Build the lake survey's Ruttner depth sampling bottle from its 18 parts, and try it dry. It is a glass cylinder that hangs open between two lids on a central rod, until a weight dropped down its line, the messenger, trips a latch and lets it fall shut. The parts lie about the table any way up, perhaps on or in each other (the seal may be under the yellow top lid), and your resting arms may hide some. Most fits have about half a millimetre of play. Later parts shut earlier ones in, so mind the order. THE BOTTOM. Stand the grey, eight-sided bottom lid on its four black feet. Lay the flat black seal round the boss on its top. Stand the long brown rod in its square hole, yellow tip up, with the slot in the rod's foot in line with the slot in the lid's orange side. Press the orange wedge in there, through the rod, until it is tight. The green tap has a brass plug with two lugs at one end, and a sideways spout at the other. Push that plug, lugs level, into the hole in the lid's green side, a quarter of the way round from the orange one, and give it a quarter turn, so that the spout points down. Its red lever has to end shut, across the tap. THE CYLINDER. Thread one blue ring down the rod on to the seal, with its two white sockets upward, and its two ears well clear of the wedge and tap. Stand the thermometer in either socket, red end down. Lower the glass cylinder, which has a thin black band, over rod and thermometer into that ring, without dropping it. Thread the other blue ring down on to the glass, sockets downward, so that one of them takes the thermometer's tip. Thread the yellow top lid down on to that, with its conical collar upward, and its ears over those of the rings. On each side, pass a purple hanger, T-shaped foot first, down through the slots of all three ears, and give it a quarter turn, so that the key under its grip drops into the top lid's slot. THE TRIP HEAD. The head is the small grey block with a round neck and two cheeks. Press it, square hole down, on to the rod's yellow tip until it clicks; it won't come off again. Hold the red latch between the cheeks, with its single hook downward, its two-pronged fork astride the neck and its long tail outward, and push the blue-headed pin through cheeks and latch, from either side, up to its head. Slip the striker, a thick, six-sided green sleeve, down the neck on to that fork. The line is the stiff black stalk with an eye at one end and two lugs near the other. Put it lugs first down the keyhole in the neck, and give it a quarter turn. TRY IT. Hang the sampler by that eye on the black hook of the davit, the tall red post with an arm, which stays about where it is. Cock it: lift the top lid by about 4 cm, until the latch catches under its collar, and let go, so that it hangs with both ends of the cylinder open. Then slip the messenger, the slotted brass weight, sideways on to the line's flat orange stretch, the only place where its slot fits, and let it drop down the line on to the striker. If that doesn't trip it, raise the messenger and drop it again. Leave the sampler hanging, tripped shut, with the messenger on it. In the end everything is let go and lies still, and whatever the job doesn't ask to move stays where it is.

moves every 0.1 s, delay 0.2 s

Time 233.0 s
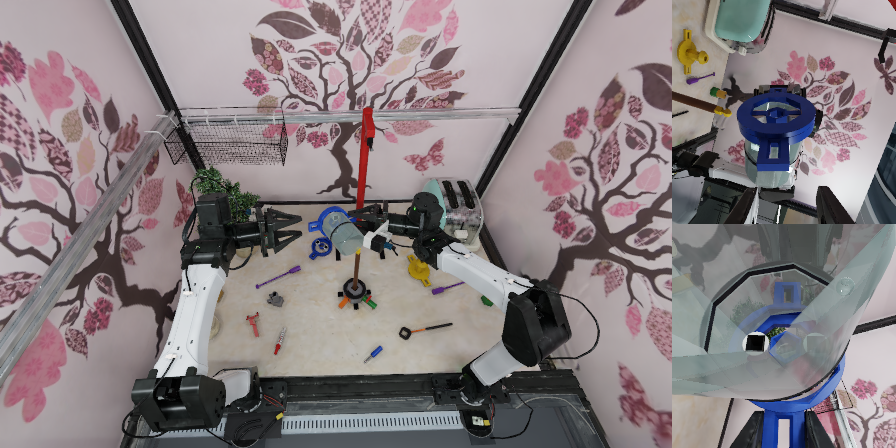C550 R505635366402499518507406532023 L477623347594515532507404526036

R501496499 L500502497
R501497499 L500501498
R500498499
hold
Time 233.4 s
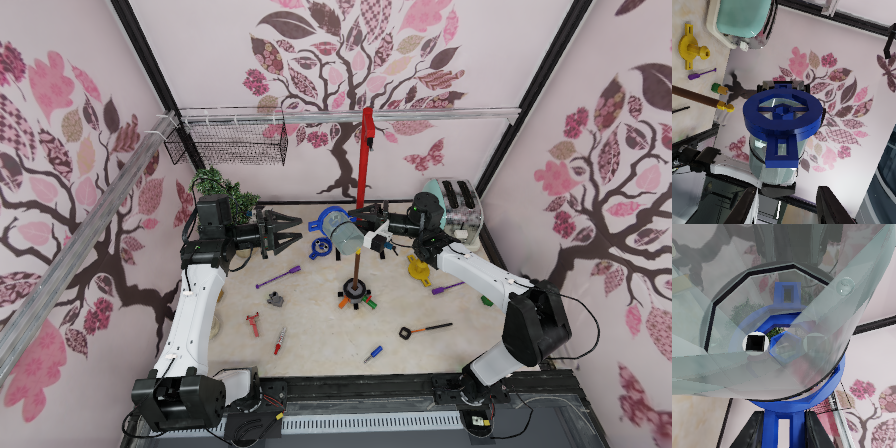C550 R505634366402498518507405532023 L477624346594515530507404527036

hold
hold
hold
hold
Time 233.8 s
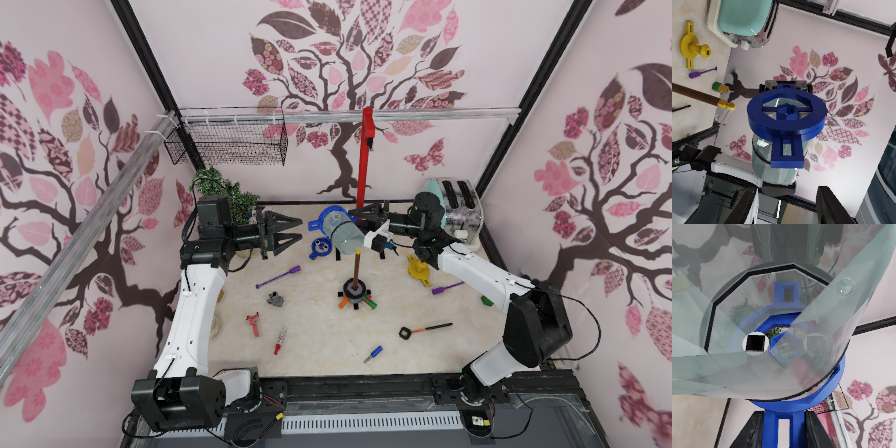C550 R505633365402498518508405531023 L477624346594516530507404527036

R500501501498501499490
R500501500497501499490
R500501500496500498490
R501500500495501498490
R500500500494501497490
R500499499493501496490
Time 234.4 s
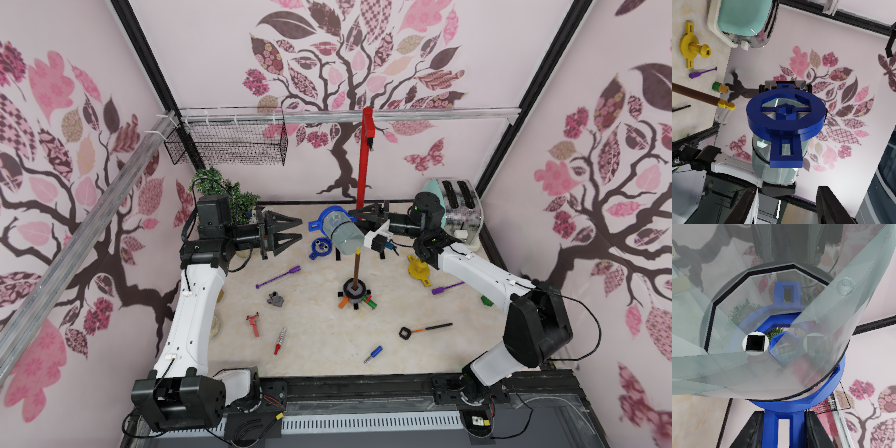C550 R505634365402499518507406532023 L477624346594516530507404527036

R500499500492502496490
R501500499490502495490
R501502499488503494490
R500503498486504493490
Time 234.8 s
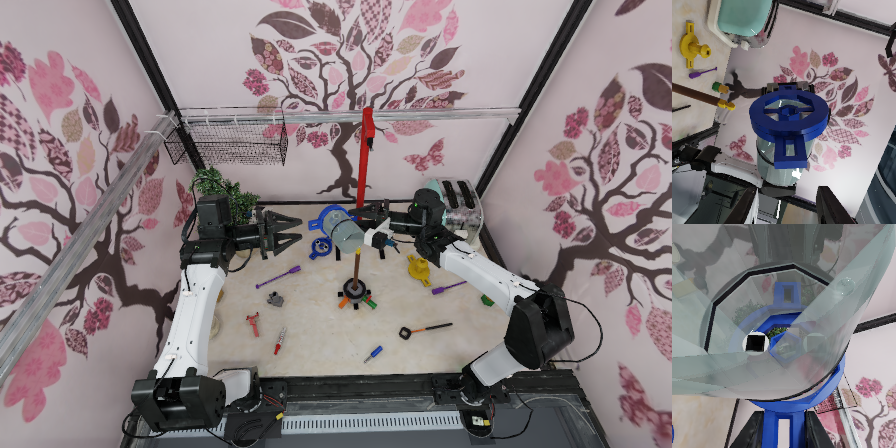C550 R505633365402502519505407537023 L477624346594516530507404527036

R500504498484504492490
R499505496482505491490
R499506495480505490490
R500507494477507490490
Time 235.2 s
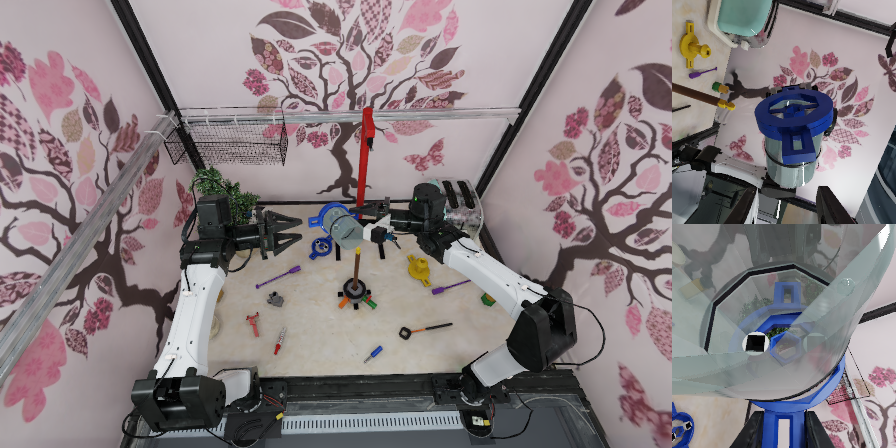C550 R506632365403509522502411546023 L477624346594516530507404527036

R501507493476508490490
R501509492474509490490
R501509492473509490490
R501510491471510490490
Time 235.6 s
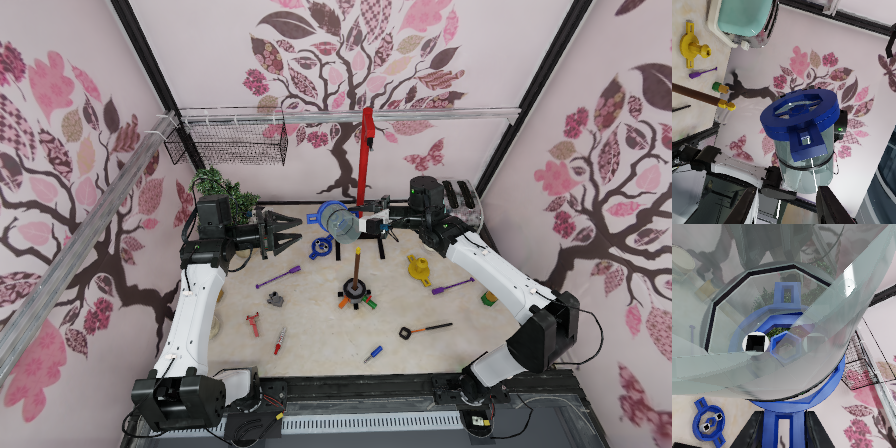C550 R506630364406521526499421561023 L477624346594516530507404527036

R500511492470511490490
R499516494469512490490
R498522496468512490490
R498526497467512491490
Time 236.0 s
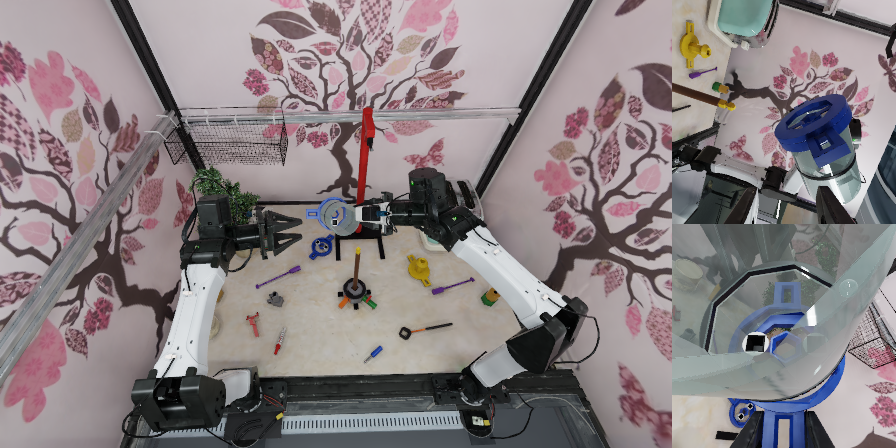C550 R507625361411534530503438578023 L477624346594516530507404527036

R499525496468512492490
R498522495470512494490
R498518495472512495490
R497516495474511496490
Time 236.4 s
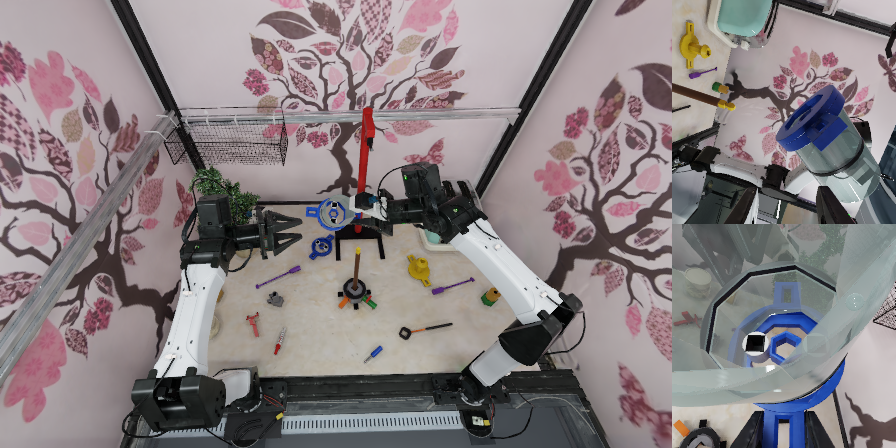C550 R507627359416546530509457590023 L477624346594516530507404527036

R496515496476510496490
R496516496478508497490
R495516496480507498490
R495515497483506498490
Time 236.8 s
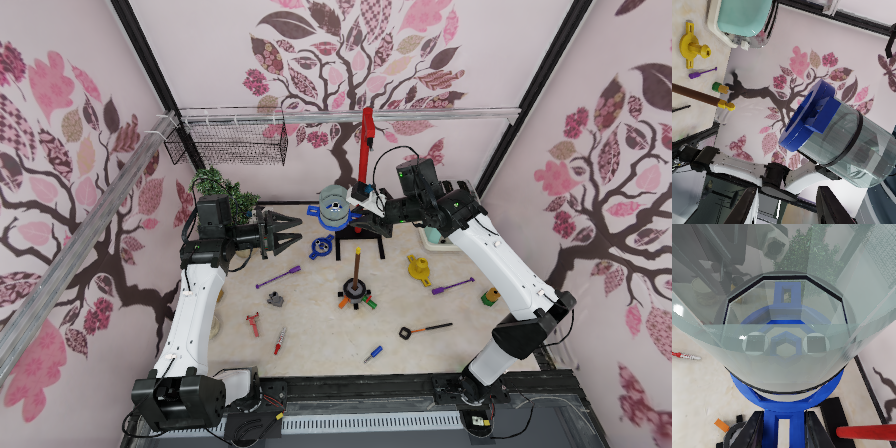C550 R507627358421553530520477595023 L477624346594516530507404527036

R494513498485505498490
R494511499488504499490
R494511499489503499490
R494511499491502499490
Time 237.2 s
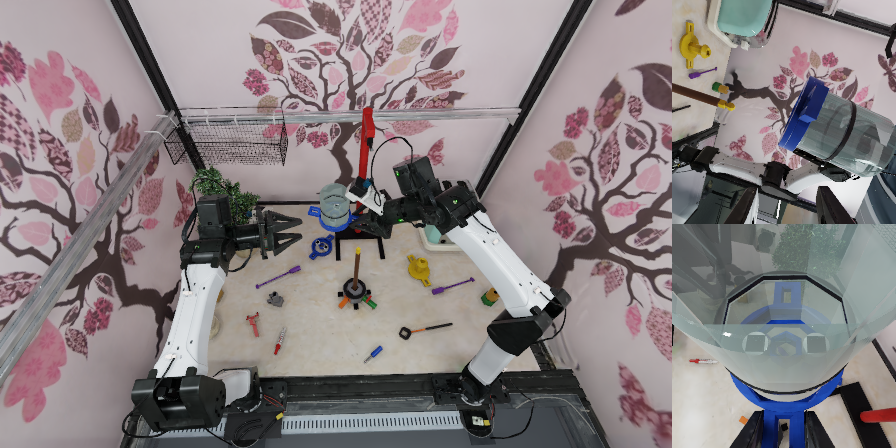C550 R507628356424558528528491595023 L477624346594516530507404527036

R493510499493501499490
R493509500494500499490
R493510500495499499490
R493509501497498499490
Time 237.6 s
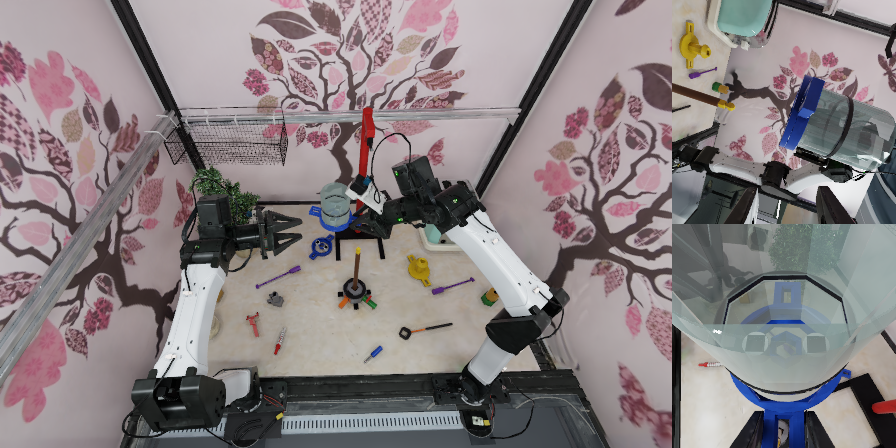C550 R508629356425560528533498594023 L477624346594516530507404527036

R493509501498498498490
R493509501498498498490
R494508501498498498490
R496506500
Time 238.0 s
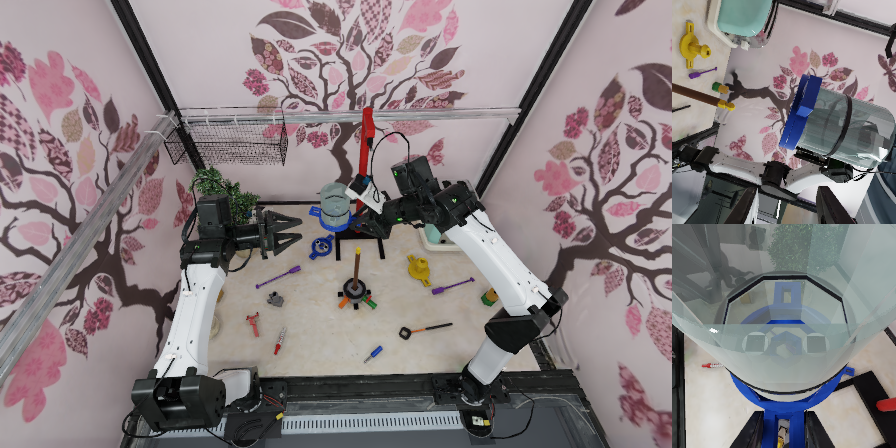C550 R507629356425560527534501594023 L477624346594516530507404527036

R499502499
R500498499
R500497499
R500497499
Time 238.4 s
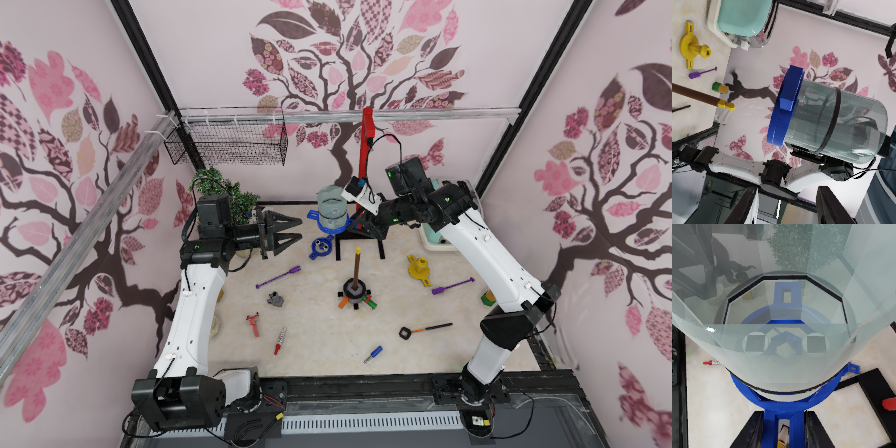C550 R506632356426562525533502594023 L477624346594516530507404527036

R499498499
hold
hold
hold
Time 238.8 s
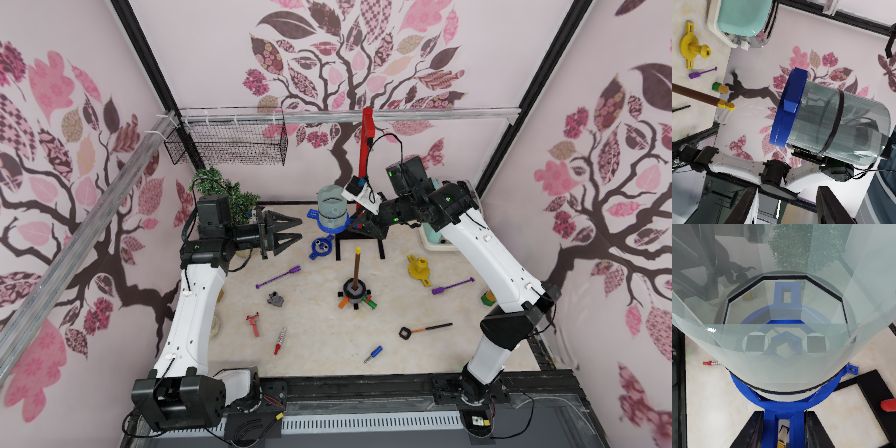C550 R506631356426562525533501594023 L477624346594516530507404527036

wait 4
L501493501513501506500
L502485502526503512500
L503477503536504517540
L503475503539504519540
L504479502539504520532
L505483502539504520512
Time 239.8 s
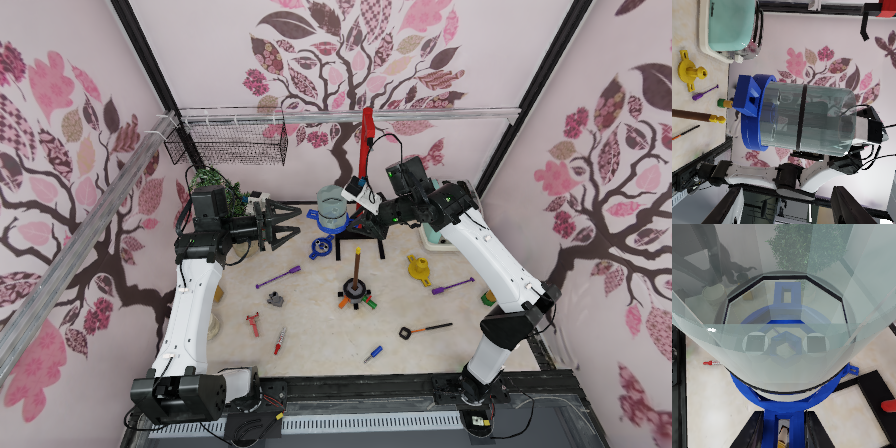C550 R506631356426562525533501594023 L477617347593517532517401502065

L505487501539504520507
L504489502539504521500
L504492503540505522500
L504494504540505522500
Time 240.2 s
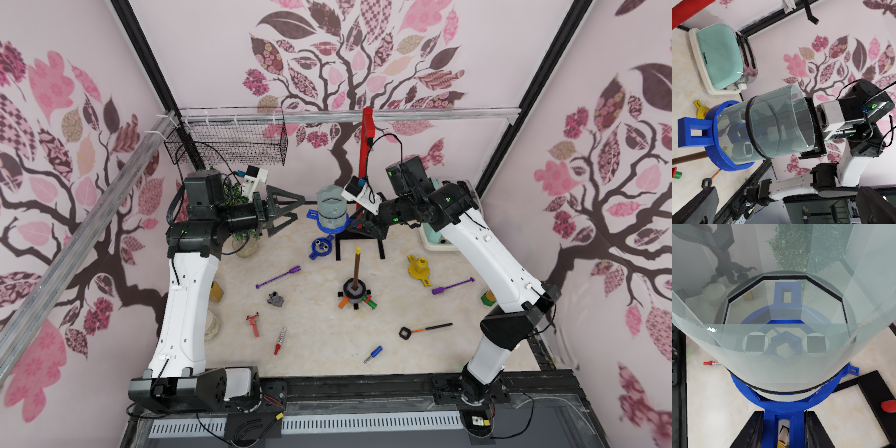C550 R506631356426562525533502595023 L478610347591519536533413463087

L504499505540505523500
L505501506540504523500
L506504509541504524500
L507505513541503525500
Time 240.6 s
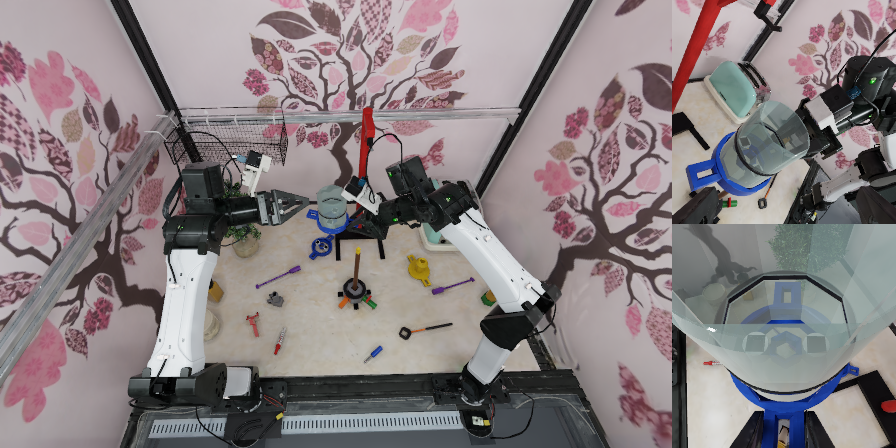C550 R506631356426562525533502595023 L479607349589522540545443431087

L513508515538503523500
L518512516533502520500
L521516512524503515500
L520521509515503511500
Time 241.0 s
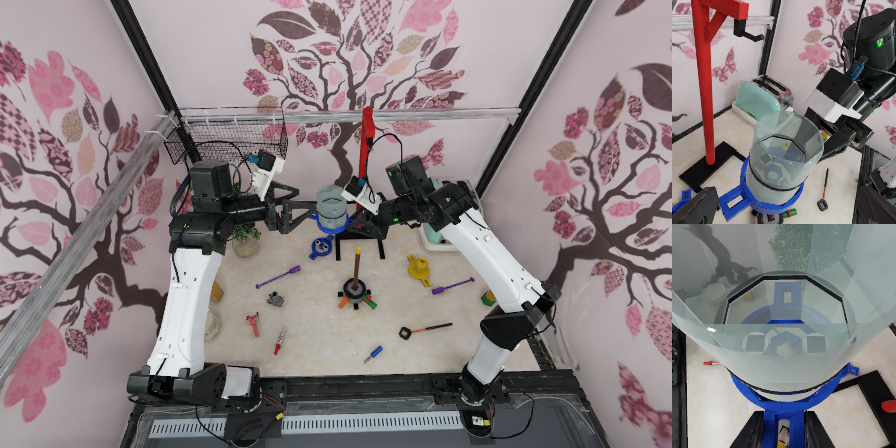C550 R506631356426562525533502595023 L481609352586525544549482415087

L512514505510501507500
L506508504507500505500
L501505503504499503500
L501504501503499502500
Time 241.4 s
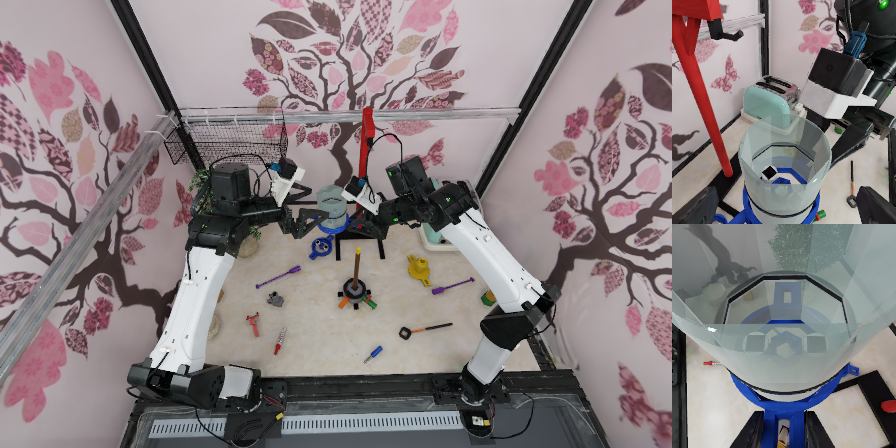C550 R506631356426562525533502595023 L487613355585527544546498411087

L501504501502499502500
L501504500
L501504499
L501502499
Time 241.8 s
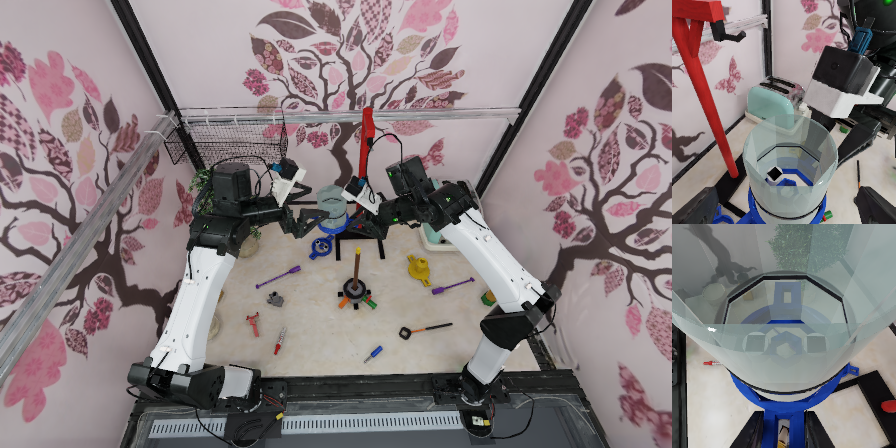C550 R506631356426562525533502595023 L487614355585527546547501412087

hold
L500499498
L500499498
hold
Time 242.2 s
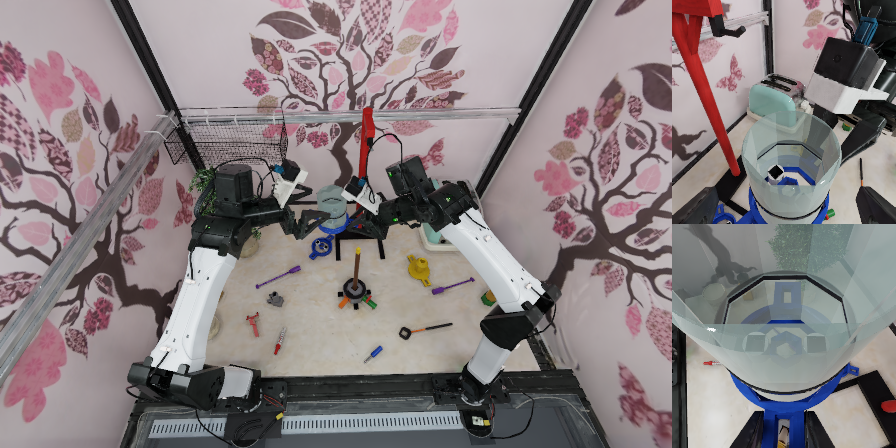C550 R506631356426562525533502595023 L487615356584528546548502412087

hold
hold
hold
L503501504500499500500
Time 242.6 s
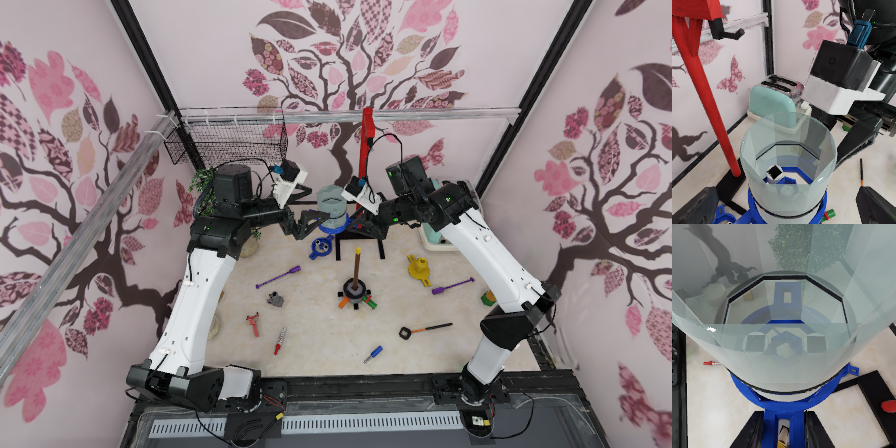C550 R506631356426562525533502595023 L487614355584528546548503412087

L506501508501498499500
L510503510
L512506512
L512506512
L513508514498499499500
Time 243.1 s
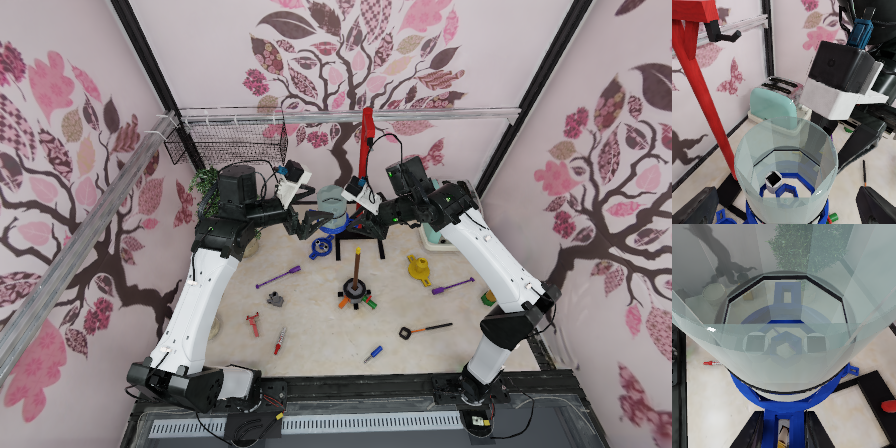C550 R506631356426562525533502595023 L490615356584527547547505412087

L512510514497499500500
L511511513496499500500
L509510510496499500500
L507508508497499499500
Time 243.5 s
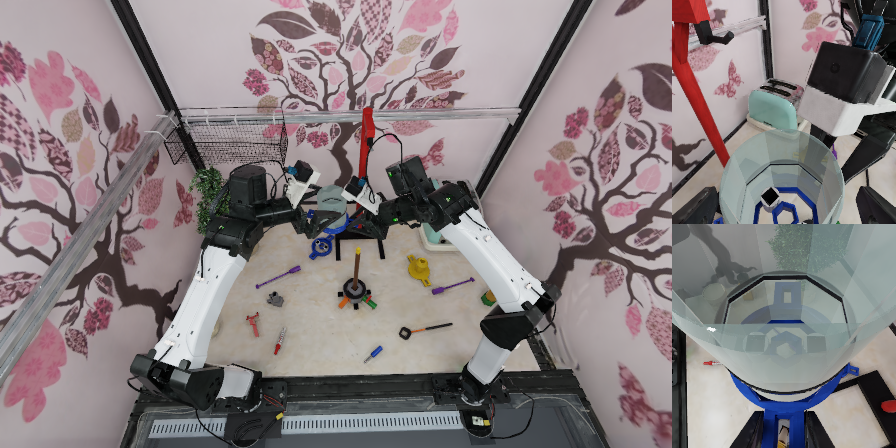C550 R506631356425562525533502595023 L494616358585527546547505412087

L504507507497499499500
L502507507497499500500
L501504506
L501504506
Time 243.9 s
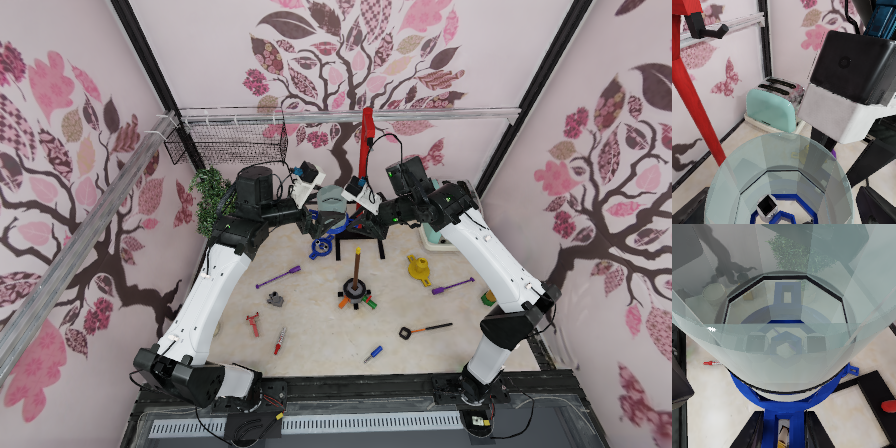C550 R506631356425562525533502595023 L495618359585527546546504412087

L501503505498499500460
L501503505498499499460
L501502503498499499460
L501502503498500499460
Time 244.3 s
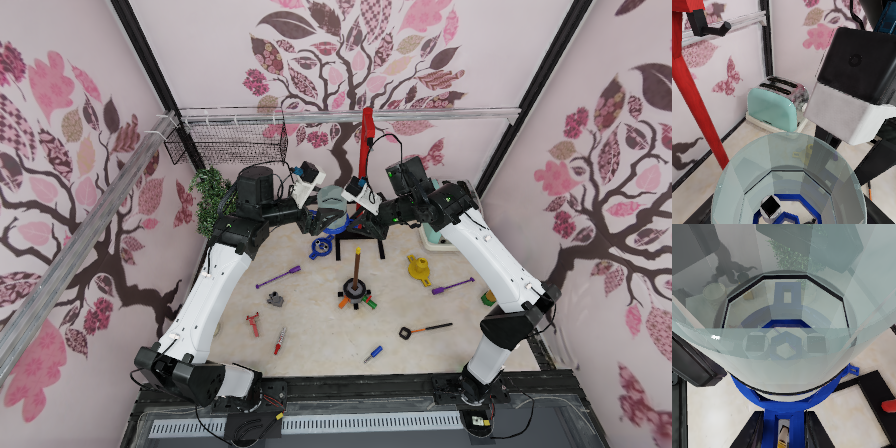C550 R506631356426562525532501595023 L495618359584528546547504412070

L501502502499500500460
L501501502
hold
R500498499
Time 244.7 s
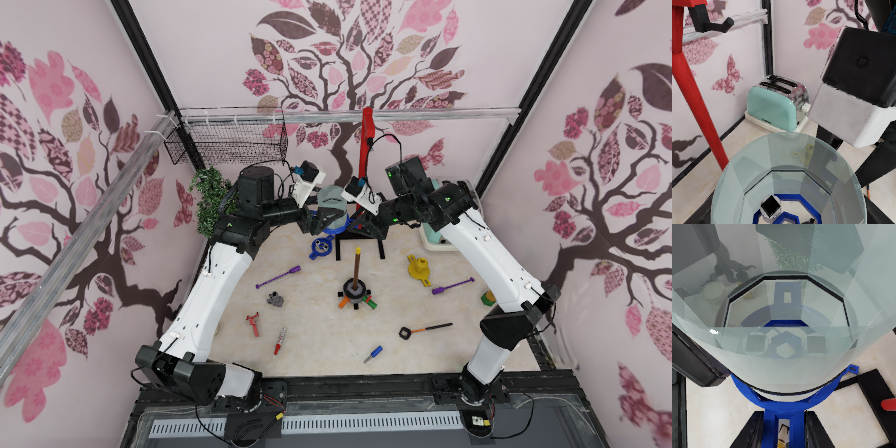C550 R506632356426563525533501594023 L496619360584528546548502412070

R500498499
R500498499
R499498499
R499498499
R499498498
R499498498
R499498498
R499498498
R499498499
R499498498
R499499498
R500499498
R500499498
R500499498
R500498499
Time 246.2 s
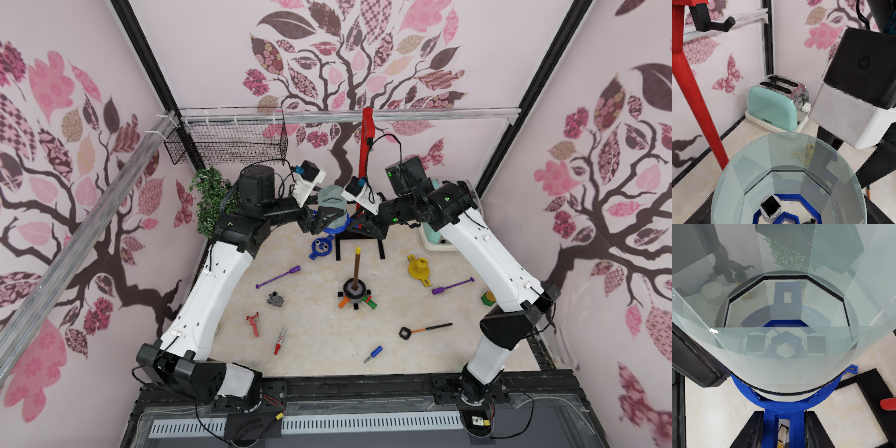C550 R506632356426563525533501594023 L496619360584528546548502412070

R500498499
R500498499
R500498499
R500498499
R500498499
R500498499
hold
R500498499 L500496499500501497490
R500498499 L499493500499501494490
L499490500499501492490
L499491500500501492490
L497492501499501491490
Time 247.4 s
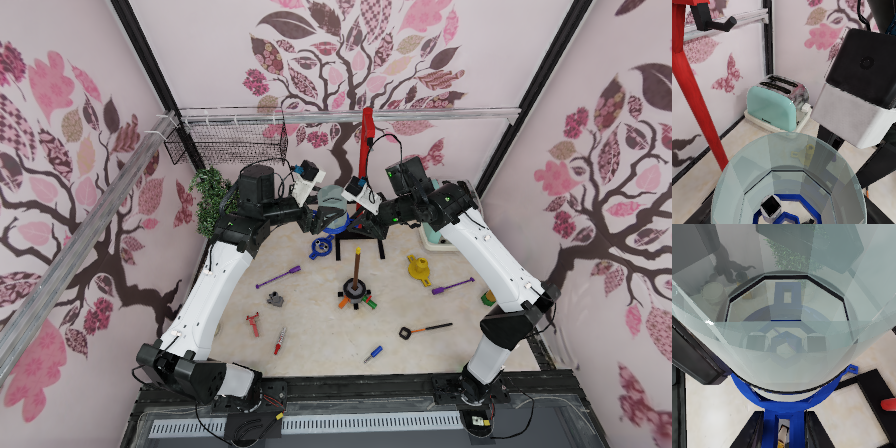C550 R506631356426562525533501594023 L496618360585527546548500412070

L496492500498501489490
L495489500498501488490
L494488500499501488490
L495488500499501490490
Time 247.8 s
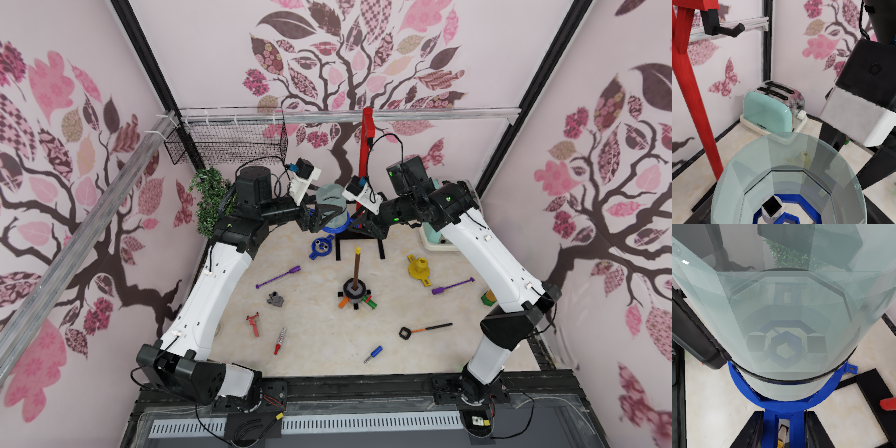C550 R506631356426562525533501594023 L495618361586522545548494412070

L495491500499500493490
R499502499 L493493501499499495490
R499504500 L493493501500499496490
R500504500 L494491501501499497490
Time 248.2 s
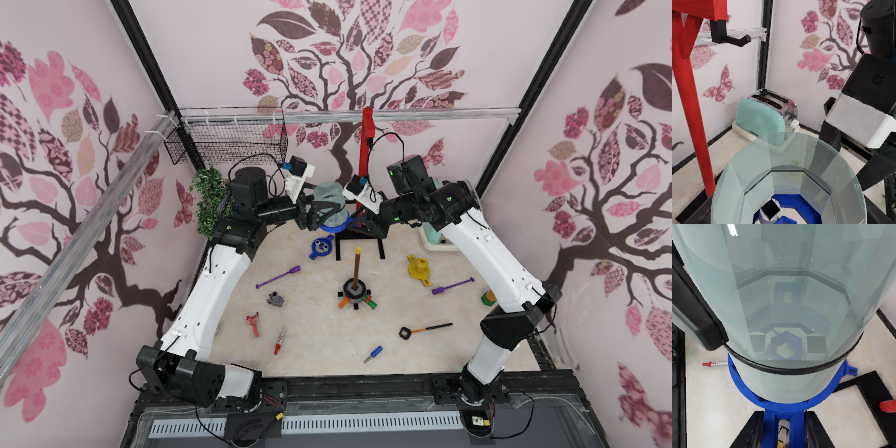C550 R506630356425561525533501594023 L495616361588517544546487412070

R500504500 L495491501502499498490
R501505501 L495490501503499498490
R501505501 L492491501503499500490
R501504501 L490493500503500503490
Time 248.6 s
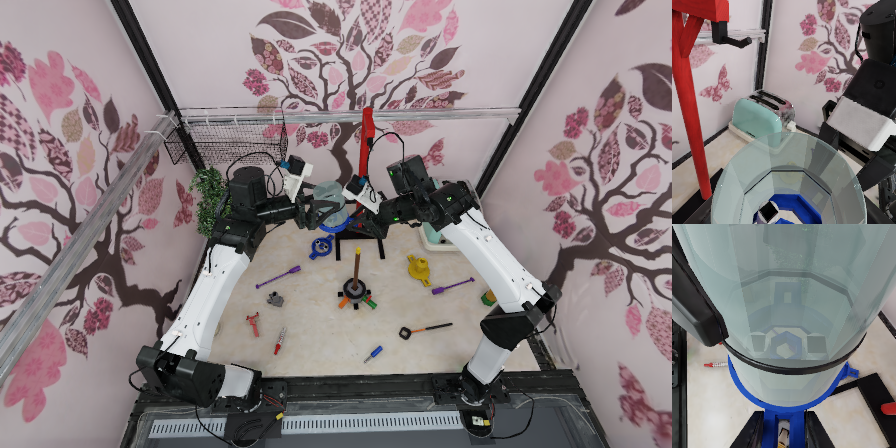C550 R506630356425561525532502595023 L494615361589517543545485412070

R502505501 L489494500502500504490
R504506502 L488495502503500505490
R505507502499502498490 L486496503504499505490
R506507503499502497490 L485496504504499505490
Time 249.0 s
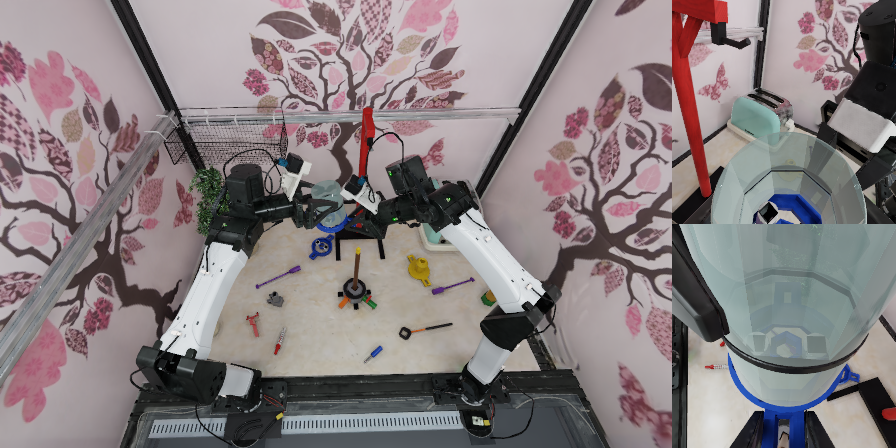C550 R505629355424560524531501595023 L493614360589518541544485411070

R506507503499502497490 L484495504505498505490
R507506503499503497490 L484494505505498504490
R507506503499503497490 L482493507506496504490
R506506503499503497490 L500500500500500500490
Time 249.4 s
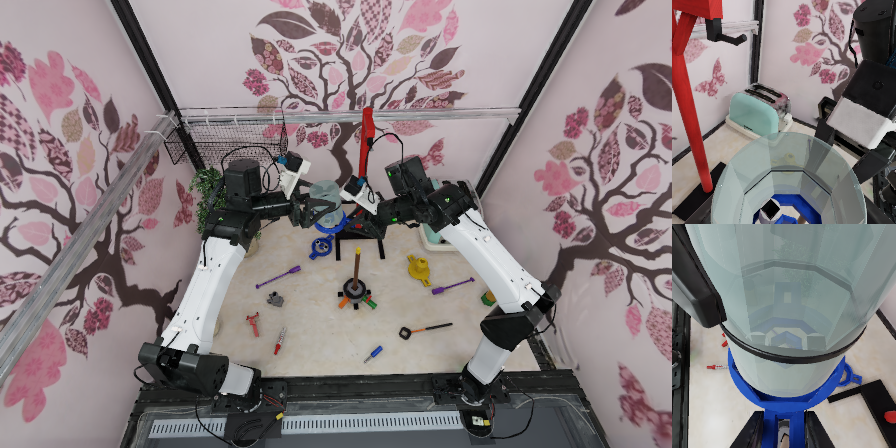C550 R504630355423559523530501595023 L492614360590521538541486410070

R507506503499503497490 L500500500
R507505503499503497490
R505503504499502498490 L496499503
R502500505 L496499502
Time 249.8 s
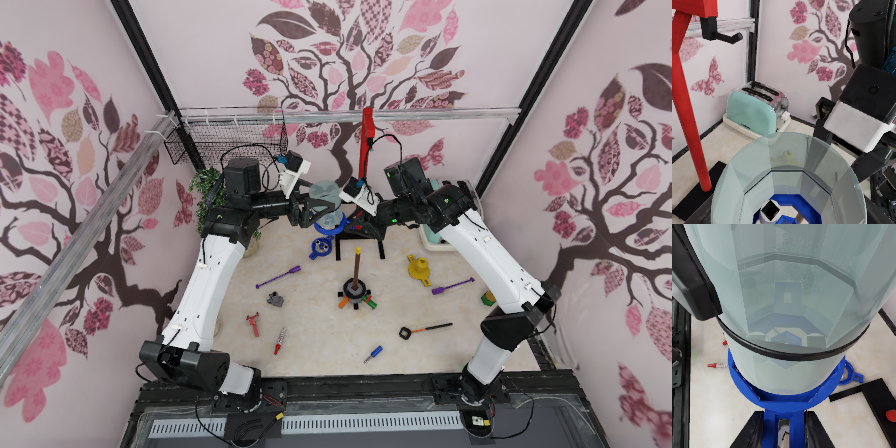C550 R504631354424561523530502595023 L492614359590522537540486409070

R499498504 L496499502
R496496502 L496499501
R495496501 L497497500
R495496501 L498497499
